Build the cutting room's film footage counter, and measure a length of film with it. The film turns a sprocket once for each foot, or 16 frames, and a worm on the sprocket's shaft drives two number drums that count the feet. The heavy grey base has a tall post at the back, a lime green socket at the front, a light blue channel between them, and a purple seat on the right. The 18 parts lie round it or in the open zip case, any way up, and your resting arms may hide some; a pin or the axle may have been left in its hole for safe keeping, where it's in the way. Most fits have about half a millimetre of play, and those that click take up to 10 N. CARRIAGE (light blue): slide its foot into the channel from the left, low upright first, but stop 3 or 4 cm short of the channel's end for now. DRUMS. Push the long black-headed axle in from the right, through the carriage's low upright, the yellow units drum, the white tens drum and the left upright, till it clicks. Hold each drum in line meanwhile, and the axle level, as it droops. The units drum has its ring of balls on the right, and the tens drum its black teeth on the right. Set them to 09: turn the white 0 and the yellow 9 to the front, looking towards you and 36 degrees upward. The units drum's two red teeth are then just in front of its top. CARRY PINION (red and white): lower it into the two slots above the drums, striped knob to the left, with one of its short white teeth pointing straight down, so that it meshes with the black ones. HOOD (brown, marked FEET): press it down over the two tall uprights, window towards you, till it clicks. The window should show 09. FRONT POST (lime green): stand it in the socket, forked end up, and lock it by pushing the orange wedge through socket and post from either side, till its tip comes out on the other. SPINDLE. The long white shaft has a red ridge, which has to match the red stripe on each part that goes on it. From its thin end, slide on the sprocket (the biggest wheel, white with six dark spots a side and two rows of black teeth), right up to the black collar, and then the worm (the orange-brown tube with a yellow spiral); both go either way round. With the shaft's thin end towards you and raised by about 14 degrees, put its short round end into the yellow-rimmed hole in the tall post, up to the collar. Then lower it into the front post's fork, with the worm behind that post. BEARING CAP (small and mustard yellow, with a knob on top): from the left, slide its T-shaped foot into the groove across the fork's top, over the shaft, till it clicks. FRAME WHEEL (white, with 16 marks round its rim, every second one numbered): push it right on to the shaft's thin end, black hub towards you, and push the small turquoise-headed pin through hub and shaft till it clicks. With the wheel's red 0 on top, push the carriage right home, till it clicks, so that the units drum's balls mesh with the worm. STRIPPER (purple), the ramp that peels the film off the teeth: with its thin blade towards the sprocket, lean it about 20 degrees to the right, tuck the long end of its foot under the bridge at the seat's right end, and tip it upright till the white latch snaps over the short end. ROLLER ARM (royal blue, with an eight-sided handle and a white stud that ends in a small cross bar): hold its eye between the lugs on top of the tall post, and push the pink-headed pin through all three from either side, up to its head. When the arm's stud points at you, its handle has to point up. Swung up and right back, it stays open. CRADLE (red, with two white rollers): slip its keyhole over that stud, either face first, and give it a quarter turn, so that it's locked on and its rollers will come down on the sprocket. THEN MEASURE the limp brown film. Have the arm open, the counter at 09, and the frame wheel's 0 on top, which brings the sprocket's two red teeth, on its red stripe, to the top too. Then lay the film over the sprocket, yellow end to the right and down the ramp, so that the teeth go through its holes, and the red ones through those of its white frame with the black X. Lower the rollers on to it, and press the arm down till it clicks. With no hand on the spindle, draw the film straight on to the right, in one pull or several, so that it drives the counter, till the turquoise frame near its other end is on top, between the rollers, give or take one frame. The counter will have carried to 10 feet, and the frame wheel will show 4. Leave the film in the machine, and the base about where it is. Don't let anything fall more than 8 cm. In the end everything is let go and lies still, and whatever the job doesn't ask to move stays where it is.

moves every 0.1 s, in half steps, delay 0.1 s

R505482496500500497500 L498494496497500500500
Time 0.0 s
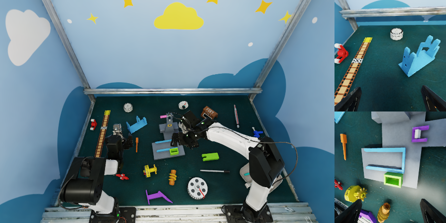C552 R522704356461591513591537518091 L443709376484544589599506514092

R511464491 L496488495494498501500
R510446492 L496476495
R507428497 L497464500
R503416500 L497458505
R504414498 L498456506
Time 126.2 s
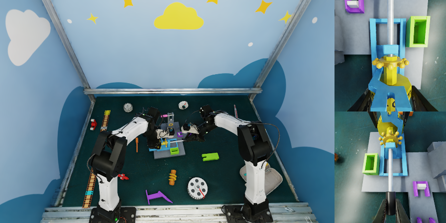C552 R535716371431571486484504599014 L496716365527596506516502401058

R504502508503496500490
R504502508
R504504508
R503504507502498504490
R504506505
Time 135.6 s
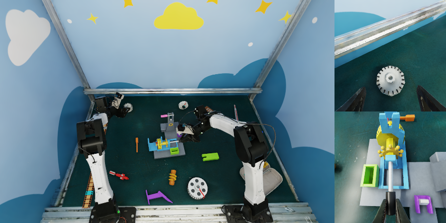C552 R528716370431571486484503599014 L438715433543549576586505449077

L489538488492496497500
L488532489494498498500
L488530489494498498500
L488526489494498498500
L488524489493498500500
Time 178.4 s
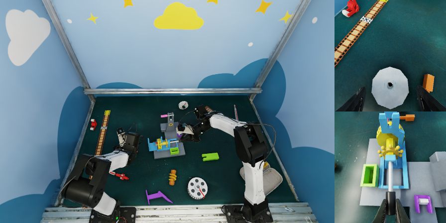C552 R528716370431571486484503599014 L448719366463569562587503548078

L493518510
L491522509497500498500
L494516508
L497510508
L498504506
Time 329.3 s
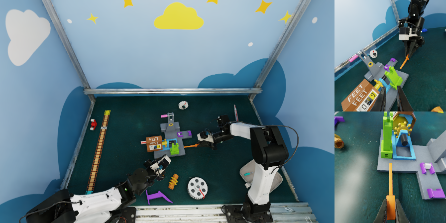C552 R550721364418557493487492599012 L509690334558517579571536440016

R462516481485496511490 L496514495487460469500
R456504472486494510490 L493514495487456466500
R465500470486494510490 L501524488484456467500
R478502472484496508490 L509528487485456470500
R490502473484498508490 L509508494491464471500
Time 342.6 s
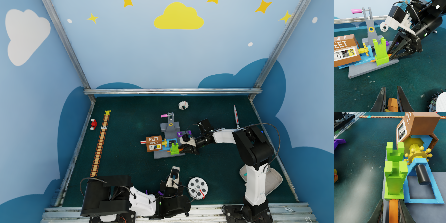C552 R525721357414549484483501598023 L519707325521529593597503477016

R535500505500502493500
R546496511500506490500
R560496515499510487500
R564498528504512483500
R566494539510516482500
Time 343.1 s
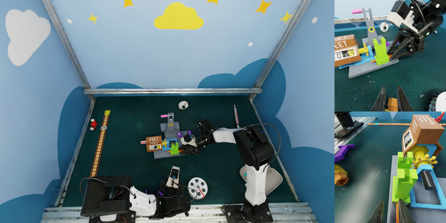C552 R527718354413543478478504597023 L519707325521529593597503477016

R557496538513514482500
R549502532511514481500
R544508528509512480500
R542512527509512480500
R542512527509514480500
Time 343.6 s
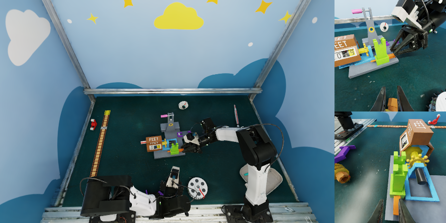C552 R528716356412542480478502598023 L519707325521529593597503477016

R542514527509514480500
R539516525508512479500
R530522516508510479500
R519528508504506481500
R513524506504504483500
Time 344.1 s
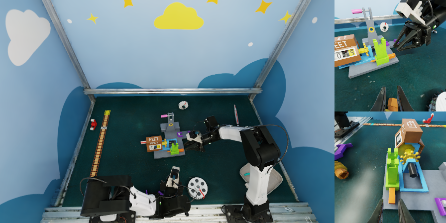C552 R532715359413546485483500599023 L519707325521529593597503477016

R509520504502504487500
R505514503501502491500
R503508502
hold
hold
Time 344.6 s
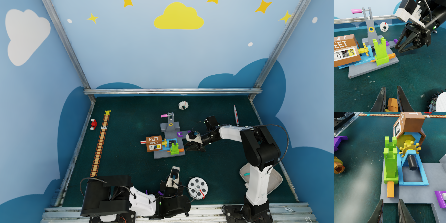C552 R534718359415552486484500599023 L519707325521529593597503477016

hold
hold
R500504493502498494527 L497494498500500503500
R505506486503494485527 L492486497500500507500
R507504480505494482514 L498474496500504507500
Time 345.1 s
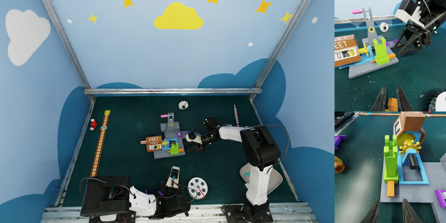C552 R534719359417554486484501599049 L518707325521529593597503477016

R506498477507492480500 L508466496499506509500
R501492474509490480500 L516460494498518510500
R503494468508490479500 L522460493496530512500
R507496463509490477500 L489464502495538514500
R513498458508492474500 L456474511496544517500
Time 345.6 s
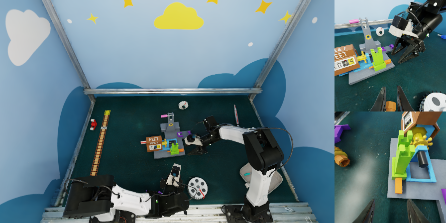C552 R536717355424564486479497598050 L520697324531530590594501467016

R510502465504494481500 L459492510497532515500
R513504460504494476500 L464492509499532512500
R518506454505494472500 L463498511500532510500
R522498435507490466500 L448498515500530507500
R520490426509488463500 L455492512499528504500
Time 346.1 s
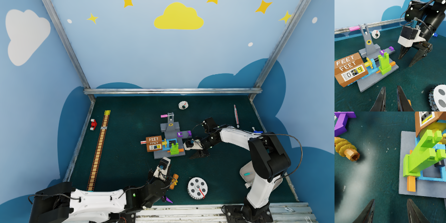C552 R538716347435575486474496597050 L506691329543529585589501455016

R521488425511488464500 L475500504499530509500
R523492426508488464500 L480516501496530512500
R525498430507492466500 L481522499495528514500
R525500437507494466500 L483520496496526512500
R525500440506496467500 L489516495495524511500
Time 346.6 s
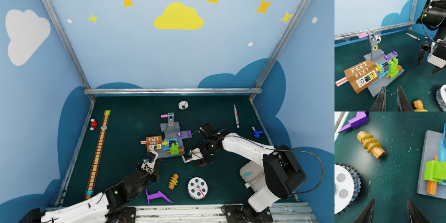C552 R540711334452587488463493593050 L498686332551526582585500447016

R526500445506496467500 L490516493496524509500
R527498448506498467500 L491518496496524509500
R526500445506498467500 L491514496497522508500
R528498446506498467500 L495514494497522505500
R530500447507498469500 L496514492497524505500
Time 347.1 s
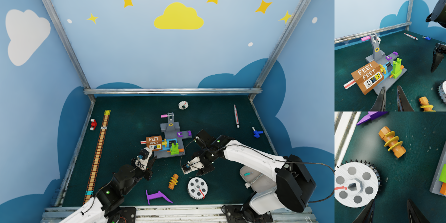C552 R542708323468594491456493590050 L493685334556526578581501442016

R529498452507498469500 L496510492497522505500
R531498453509498467500 L493508493498522503500
R529496455509498467500 L496506492498524503500
R526494457511496466500 L495502494500522503500
R518488464514494470500 L496500492500524503500
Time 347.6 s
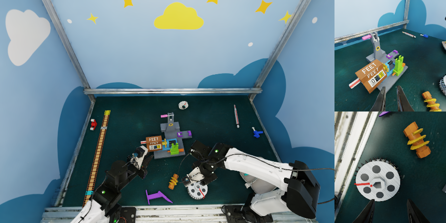C552 R546708313486599494449498586050 L488686336560528575578502437016

R508484471513492475500 L499496492502524501500
R502486484511496481500 L496492492502526501500
R499490492509498484500 L497488493503526500500
R501498498506500487500 L496486492504528501500
R502502501504502491500 L496480492504532501500
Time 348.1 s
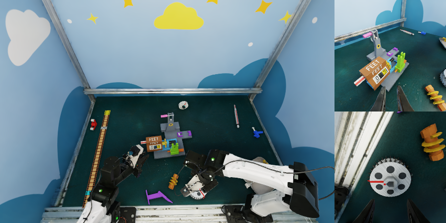C552 R546705308496600500444498583050 L484687337564529571574502432016

R500502503502502494500 L493478493507534500500
L489480492507536500500
R496502502 L482484495504536501500
R496502502 L475482497504534501500
R496502502 L473480500506532499500
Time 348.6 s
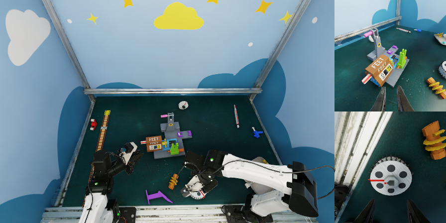C552 R547705308498600500444499583050 L476687339570531564567503426016

L474482499505532496500
L491484491506528495500
L494482491506526495500
L495484489505524493500
L492478494506520495500
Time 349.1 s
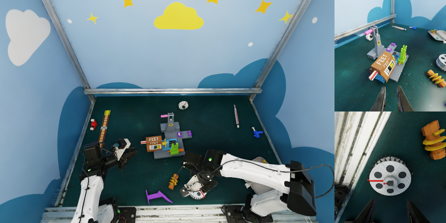C552 R546705309499600501445499583050 L470686341576532557559503419016

L493480495505518493500
L497486493501518491500
L496482495503514492500
L494482498501514491500
L497482498501512491500
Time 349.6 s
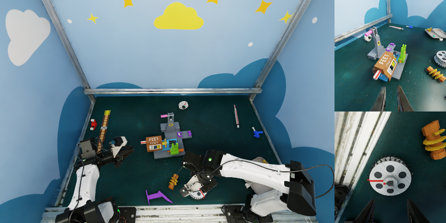C552 R546705309499600501445499583050 L467686343579533552554504416016

L497482498500512490500
L500482497501510488500
L501482498501508488500
L502484497501506488500
L505482496501506488500
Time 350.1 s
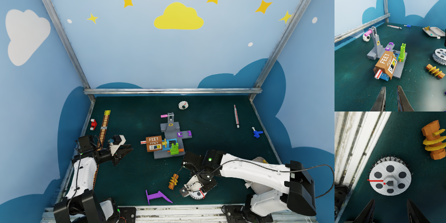C552 R546705309499600501445499583050 L466686344580534549551504414016

L504482498501504488500
L504482498499504487500
L504482498499504487500
L502486497501504488500
L502490497501502491500
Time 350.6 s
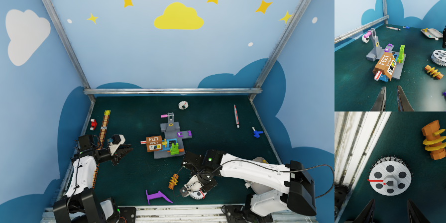C552 R546705309499600501445499583050 L466684344582531548550503413016

L502494497
hold
hold
hold
hold
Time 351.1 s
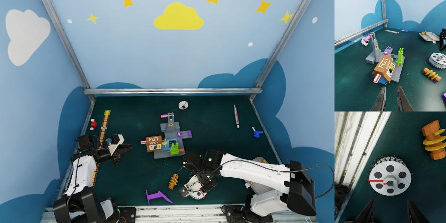C552 R546705309499600501445499583050 L467683343583528548549502413016

hold
R492518501500500503500
R483532503503500507500
R483536503503500507500
R491540499
R497538500
R501536498499502502500
R504534498 L500504500
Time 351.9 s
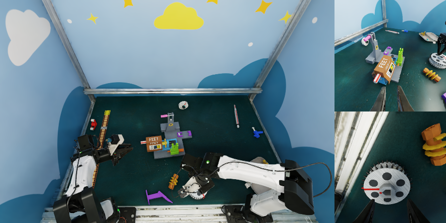C552 R545711309496600502444497583050 L467683343583528548549502413016

R501526498 L500504500
R505524496498502499500 L500504500
R508524496
R512528494496502495500
R512526494
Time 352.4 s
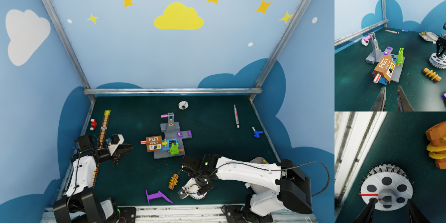C552 R545714309497600501444497583050 L467683343583528548549502413016

R508520496
R508516496
R508512496
R508512496
R508512496
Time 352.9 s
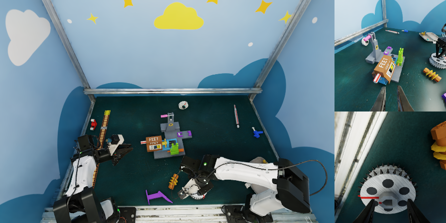C552 R545715308498600501444498583050 L467683343583528548549502413016

R507510497
R504506498
hold
hold
hold
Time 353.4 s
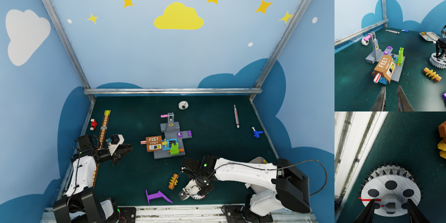C552 R546717308499600500444499583050 L466683343583529548550502413016

hold
R500498500500500500460
R501498498500500500460
R500498500500500500468
R500498500500500500472
